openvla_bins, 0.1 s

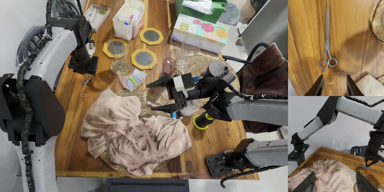R 25 3 438, -98 14 -16, -18 -94 28, 69. L -237 -96 626, -11 36 93, 99 12 8, 40. Camera 596, 9 -45 -89

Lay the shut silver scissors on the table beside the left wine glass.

128 128 128 128 128 128 191 128 129 128 128 128 128 190
